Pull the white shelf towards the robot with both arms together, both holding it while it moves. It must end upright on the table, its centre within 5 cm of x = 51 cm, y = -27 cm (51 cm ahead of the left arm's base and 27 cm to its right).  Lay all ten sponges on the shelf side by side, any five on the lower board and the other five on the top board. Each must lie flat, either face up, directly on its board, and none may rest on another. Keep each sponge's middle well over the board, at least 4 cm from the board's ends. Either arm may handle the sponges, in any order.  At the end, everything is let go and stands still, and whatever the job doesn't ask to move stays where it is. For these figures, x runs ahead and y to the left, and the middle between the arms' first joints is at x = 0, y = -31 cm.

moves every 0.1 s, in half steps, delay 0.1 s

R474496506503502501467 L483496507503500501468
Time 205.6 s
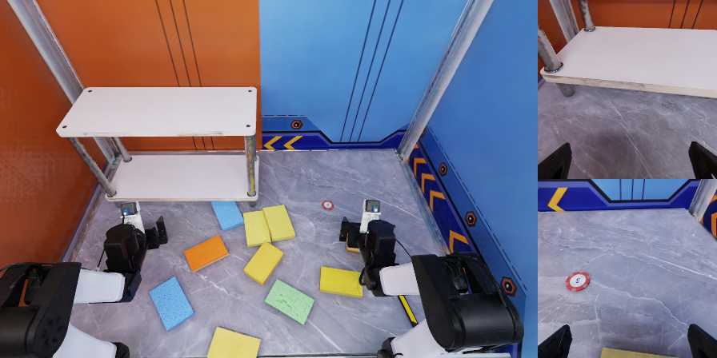C549 R570685368509542590600496492096 L408682365482537591598502518096

R450492510504502500467 L469492513504500500468
R405482521509504501484 L443484524509502501483
R380468533514506503500 L427468537516504502500
R362458539518504506500 L415452551521510504500
R363460536518502506500 L415440555524514505500
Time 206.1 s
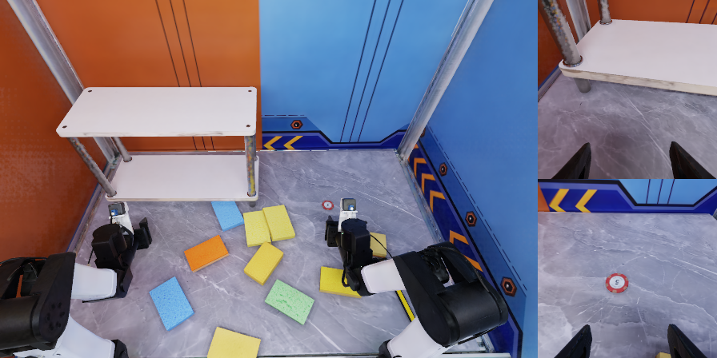C549 R551683370503539592600495498064 L397684366479538590598501522065

R365466529514494507500 L421440550524518505500
R359470527513486505500 L430444545521522504500
R359470525511478506500 L443454539518522506500
R354470525509472505500 L449458539513522505500
R364472523509470505500 L464466537510520504500
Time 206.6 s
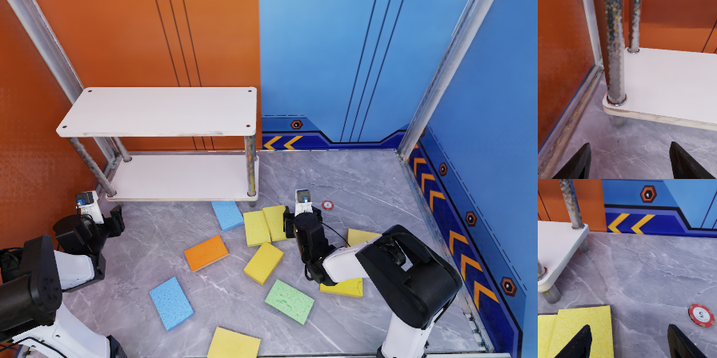C549 R517678376487531594599498515064 L377677374483529594598498518065

R370476520508468503500 L470474537506518504500
R390486518505470502500 L485486532503514503500
R403490517504474500500 L494494531502510504500
R429494521502480499500 L500496522501508502500
R445498523502486499500 L500494515502506504500
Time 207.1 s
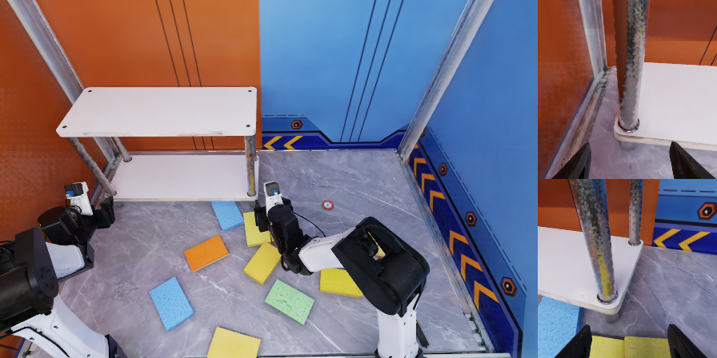C549 R497675380471528592595500531064 L373675379488526596599498513065

R468500516502492499500 L499490509
R482500508 L499490509503504503500
R490498502 L499490509
R491494504 L499490509
R491494504 L499490509
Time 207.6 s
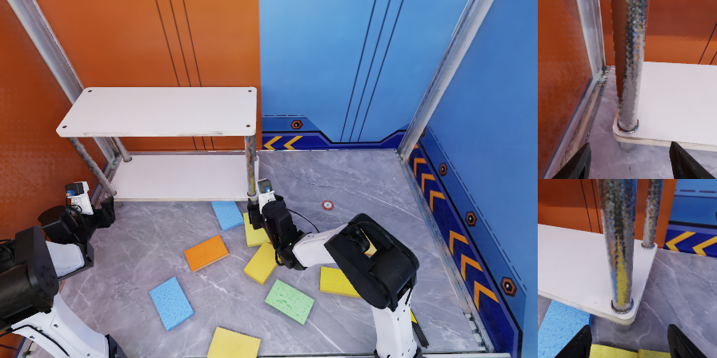C549 R493676382467528590594499535064 L373675380489526596599498511065

R491494504 L500492506
R494496500 L501496502
R496498500
hold
hold
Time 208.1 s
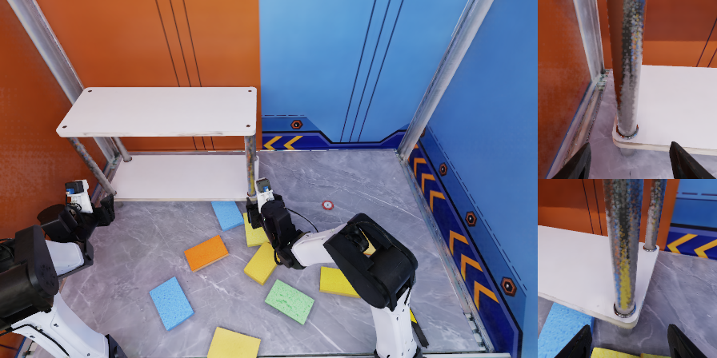C549 R492675383466527590594499535064 L373674381490525596599499510065

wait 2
R490498522506500504500 L495504524505500502500
R478498542511500506500 L492508547510500502500
R472500562516500508500 L487508568517500504500
R473496570522500510500 L489500576523498503500
R483488563522500510500 L489486567526496504500
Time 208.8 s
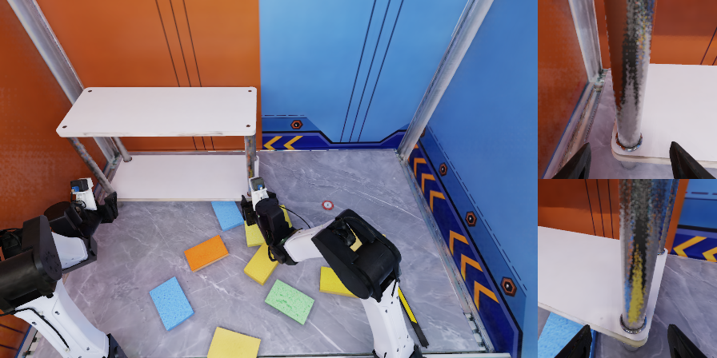C549 R486679389465523591593499536064 L372679389492523597600499508065

R491480556520500511500 L487478556526494504500
R500474535516500508500 L488472533519494503500
R502472521512500508500 L490472517514494503500
R507476510509500507500 L492476506511494500500
R508480508507502506500 L494480502509494501500
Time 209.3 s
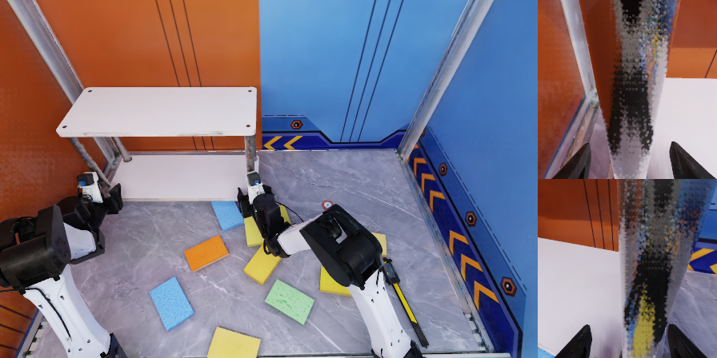C549 R484679396464517592593499537064 L371679396492516598600500508065

R508482508507502506500 L494484502506496500500
R508484508506502504500 L496486502504496500500
R508486508506502504500 L496490502
R507492506 L496492502
R503496503 L498492501
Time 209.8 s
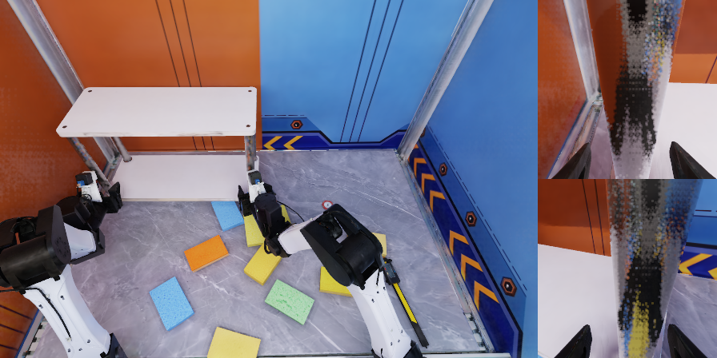C549 R485676397464513592593500536064 L371678396490514599600500510065

L500494500
L501496502
R499504498 L501496502
hold
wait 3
R500502500497500499460 L500498500500500500460
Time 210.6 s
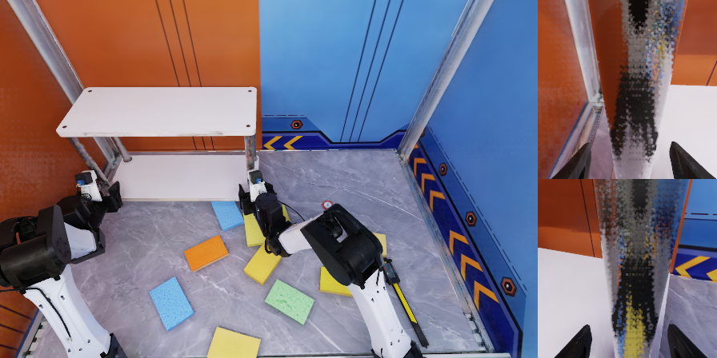C549 R485676397464513593593500536064 L371677396490513599599500510065

R499502498497500499460 L500498500500500500460
R499502498497500499460 L500498500500500500460
R497502499497500499475 L499498498500500500475
R499502498497500499476 L497498499500500500477
R500502500497500499476 L497498499500500500477
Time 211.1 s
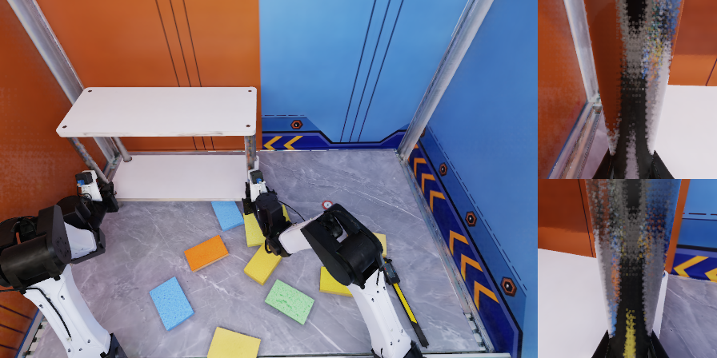C549 R485676397465513593594500535025 L371677396490513599600500510024

R507502501499498498490 L507498495500498500477
R517502504 L515498494
R533502506499494498490 L533500486500494500490
R550504510499492498490 L552500480500492500490
R575504512499490498490 L578500474500490500490
R591504509498490496490 L593500474500490500490
R599504504497490497490 L604502474500492500490
R600506501497492497490 L605502475500494500490
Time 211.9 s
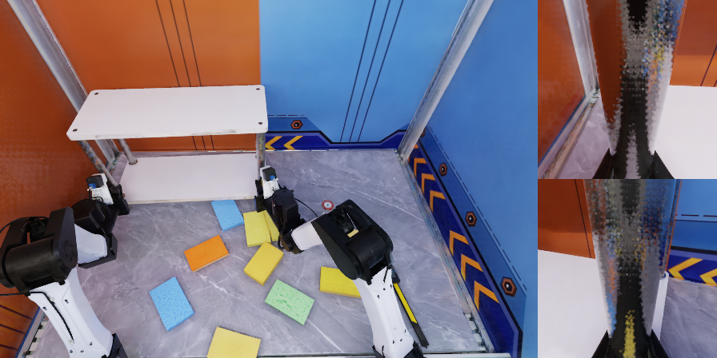C549 R495676400459512591591501541025 L381677393484514598599499517024

R600506495497494497490 L605502475501496502490
R598506491498494496490 L602502474501496502490
R597506483498496494490 L602502474
R599506478 L602502474
R599506471 L601502473
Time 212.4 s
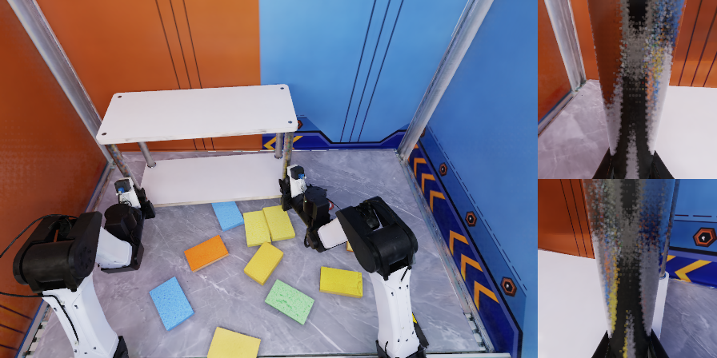C549 R516676400456512589590501544025 L402677389479513597598499521024

R596508466 L599502471498504501490
R585508464497500497490 L589502474
R573508463497502497490 L576502474
R554506469 L559502480
R540506472 L544502481
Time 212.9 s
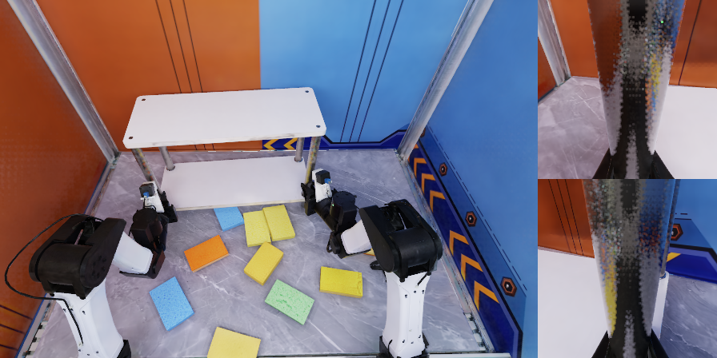C549 R532676396457512589590501543025 L418677386480513597598499520024

R524506479 L529502486
R515506483 L517502489
R511506485 L513502490
R509506485 L513502490499506503490
R509506485 L513502490499506503490
R509506485 L513502490499506503490
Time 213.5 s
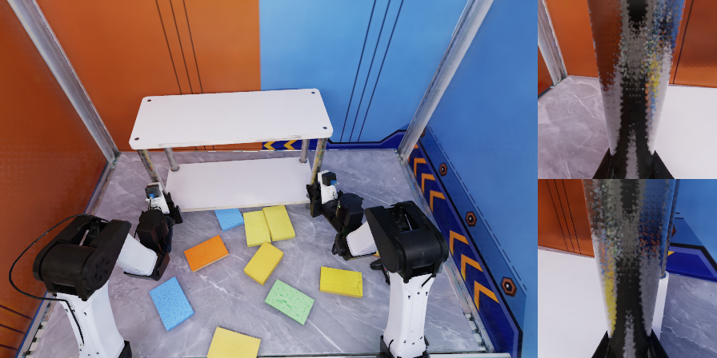C549 R534676395457512590590501543025 L420677385480513597598499520024

R508506488 L511502491
R505506491 L508502494
R503506497 L505502496
R502506499 L504502498
R500506500 L504502498
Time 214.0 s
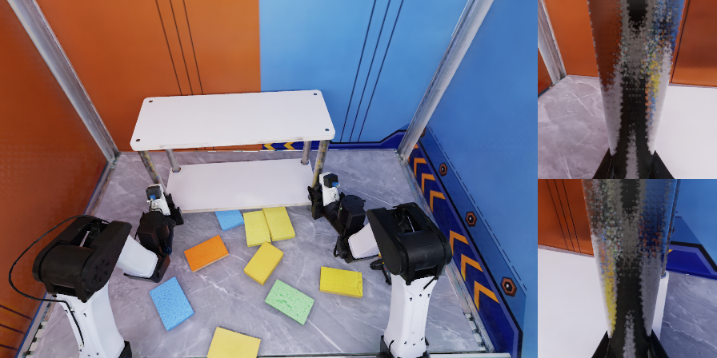C549 R535676393458513590590501543025 L421677384480513597598499520024

R500504500 L504502498
R500504500
R500506500
R500504500
R500504500
R500504500
R500504500
R500504500
R500504500499500498540 L503500501498502501540
R500504500499500498540 L503500501498502501540
R500500500500500500540 L498500501499500498540
R495480504506502504526 L486502502500492494527
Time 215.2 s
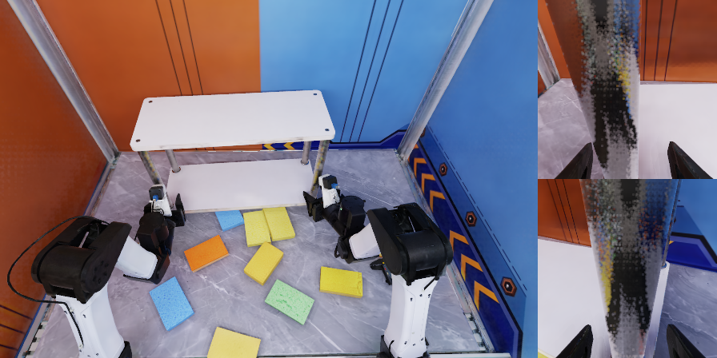C549 R535680392458519589590500543068 L423677384486512598599503513067

R494472507509502507520 L481504501500488494521
R494472507511502506508 L481504501500488494509
R505470491511502506500 L487502479500490494500
R511472476509502505500 L493498457500492494500
R522476454506500504500 L505490424498500496500
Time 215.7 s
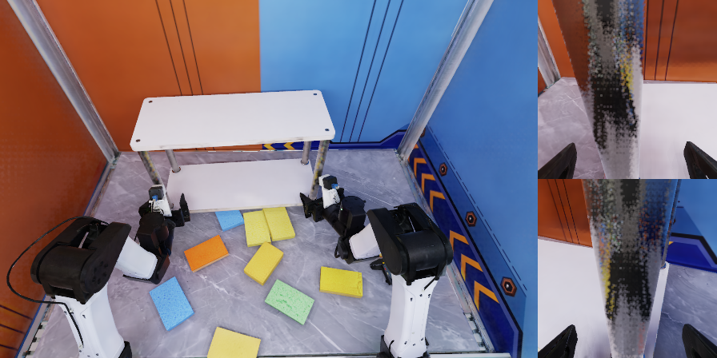C549 R536679391458517589590500543087 L422677382484514598599502516088

R527472441506500504500 L515478407498508496500
R520468439504502505500 L517472412495526498500
R506472441502502504500 L521474426488542497500
R477478440491502504500 L528488438477558501500
R455488434481504501500 L536508441467570505500
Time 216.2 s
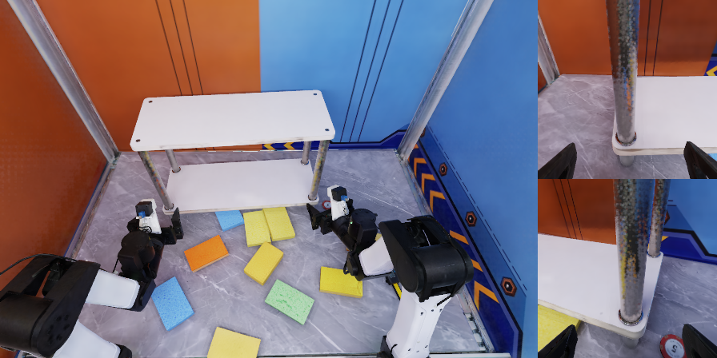C549 R539676380459518589591500542087 L423669366495514599600499505088

R431506434468508501500 L552538439459580511500
R425528436457512501500 L565566433453588513500
R432554453447518498500 L577580431452592514500
R441570464442524496500 L581570434458592513500
R450566484448526496500 L581560435467590514500
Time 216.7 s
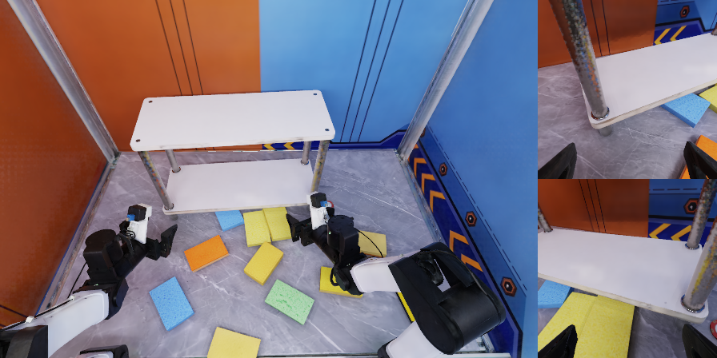C549 R520675366457533584590509542087 L429673355537535586591502460088

R456558493455526497500 L579556434471586514500
R469556498462524497500 L569558438475578513500
R477564501465520495500 L559560440477570512500
R488566503472516495500 L549552447482558510500
R496558506479512496500 L544546451486550508500
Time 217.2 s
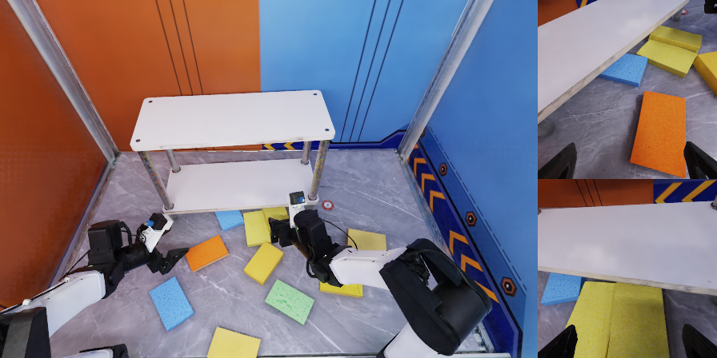C549 R511681366464548580593516532087 L439682346564551558566502425088

R500542504488510497500 L534538462491540504500
R502526504492506497500 L528536469492532501500
R499516503495504498500 L519524479495522498500
R499514503495504498500 L517512484496514495500
R499512503497504497500 L515502489498510494500
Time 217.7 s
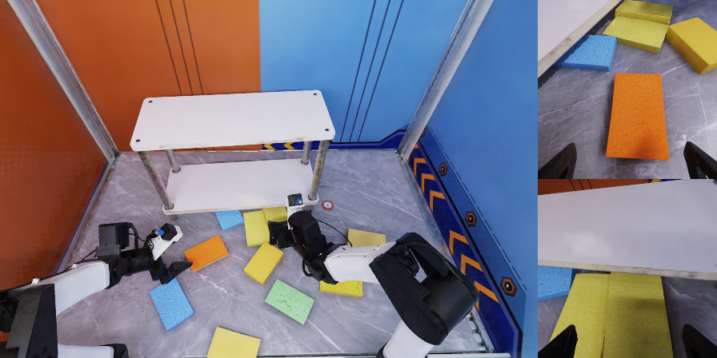C549 R511684366467552579594517529087 L442687342568556547555503416088

R499514503497504497500 L513500490495508493500
R498512501 L513500490495508493500
R499512498 L513500490495508493500
R500506500 L510500493495506493500
L507502497496504495500
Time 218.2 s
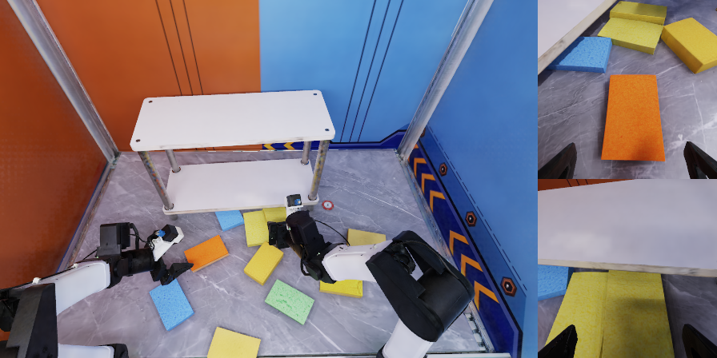C549 R511686366469553579595517527087 L443687341571555544552501415088

L504500498
hold
hold
hold
hold
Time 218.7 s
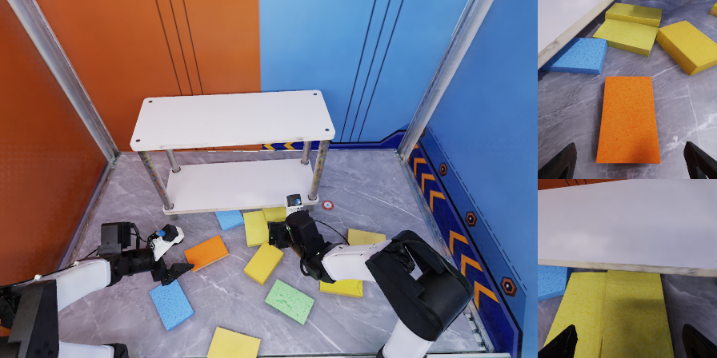C549 R511686367469553579595516527087 L444687341572555543551499414088

R495518515500498500508 L509512507500500500506
R492534532501496502508 L519524514500502500506
R489550541 L527540523
R486548545504496505500 L528550530
R487530540509496507500 L521548530507494501500
R483514537512494508500 L513546527508492503500
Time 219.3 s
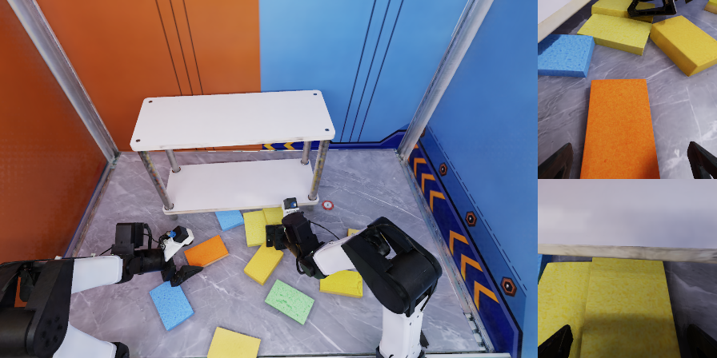C549 R509699371470558576595516525095 L451695343575554537546496412094

R487494527512494508500 L504538524509490505500
R495494515509496505500 L501532523509490505500
R500494506 L496522517507490506500
R502496504 L492514512504490505500
R502496504 L490508507504492505500
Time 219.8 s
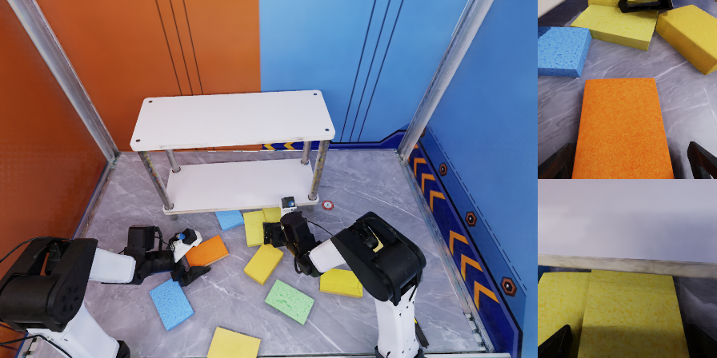C549 R508699374468554578595517527095 L453700345575553539547498412094

R502496504 L489510505502492506500
R502496504 L490510502502492506500
L490512502500492506500
L491510499500494504500
R503504497 L494506500
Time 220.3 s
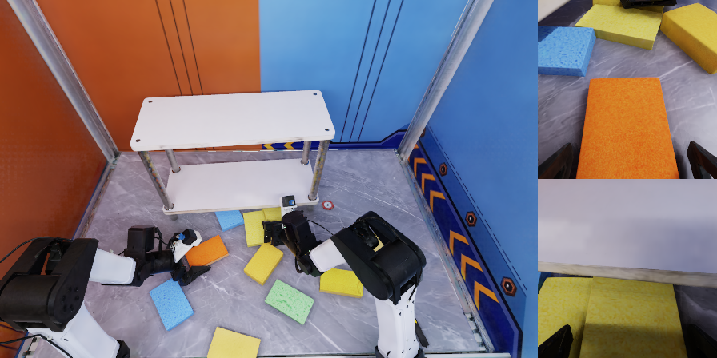C549 R507698375466552579594518529095 L452700346573554541549499413094

R503506497 L496504502
R503506497
R501504497
hold
hold
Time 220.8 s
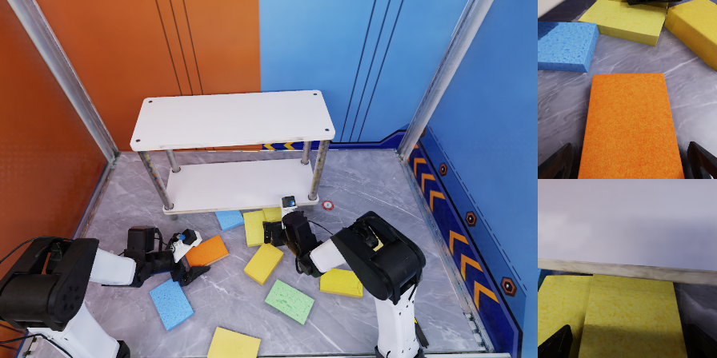C549 R508698375466552578594517529095 L452701346573555542550500413094

hold
R502500499497500499460 L499500498500500500460
R502500499497500499460 L499500498500500500460
R500500500497500499460 L501500497500500500460
R502500499497500499460 L502500499500500500460
R500500500497500499460 L500500500500500500460
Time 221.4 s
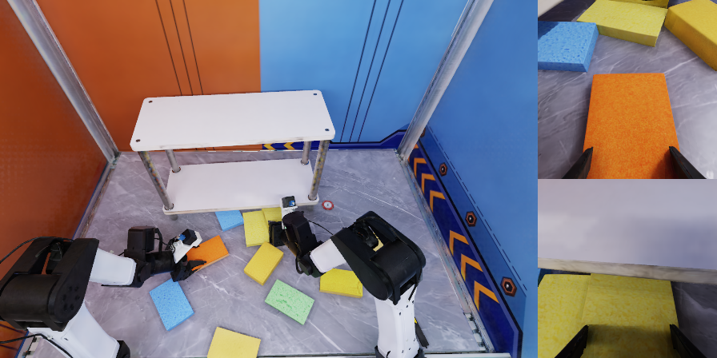C549 R508699375466552578594517529063 L452701346573555542550500413055

R500500500500500500460 L498500501500500500460
L500500500500500500460
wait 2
R507490480500500500490 L500482500
R516482461 L502464499500498500490
R540460435490502498490 L508426499500492500490
R561440422484502494490 L511394500501488502490
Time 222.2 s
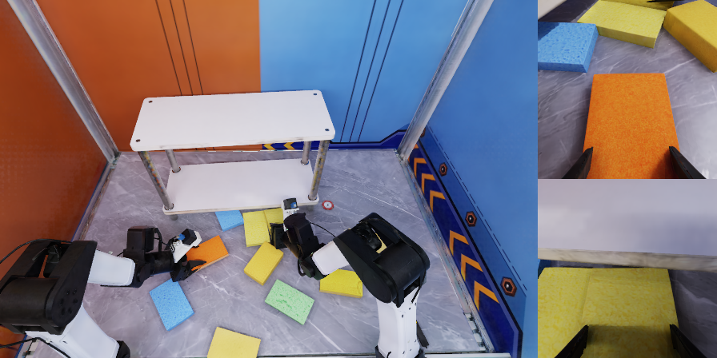C549 R511698370467555577595516528063 L452697345572555543551500414055

R572422424477502492490 L516368497497484503490
R580420427472502490490 L516360496491478504490
R591440427463504485490 L514360492484474504490
R594464419455502480490 L512368486480472504490
R592466420450500480490 L508374484478470505490
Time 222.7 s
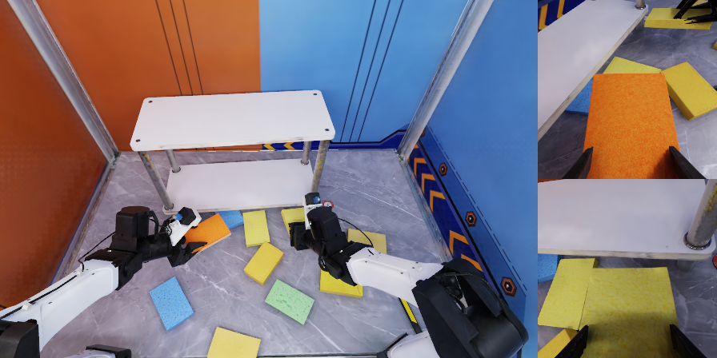C549 R526679358472565571596516523063 L457667346568553552558505419055

R592454420450498480490 L505376481479468507490
R592438420451498482490 L503372481481466506490
R591430416451496482490 L500366485483466505490
R582412422454498484490 L495364489484464504490
R574396428459498485490 L494364492486460504490
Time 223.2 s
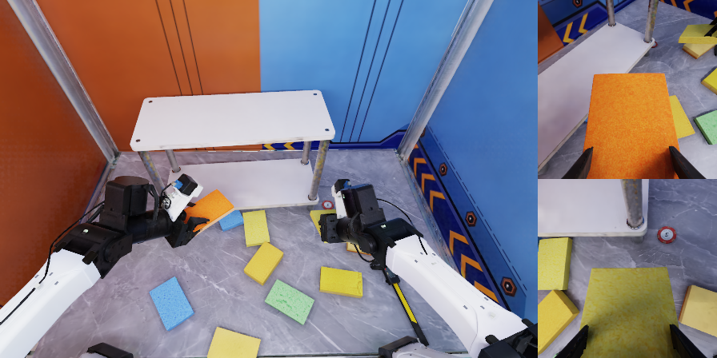C549 R544663351481580557598513515063 L462641345560556557568502427055

R548378445471498488490 L490372498488456503490
R529372462480498489490 L488378503488454503490
R503380486492500490490 L480378515492446501490
R487386505499502492490 L475374523496442500490
R471388523510504493490 L466382534503434497490
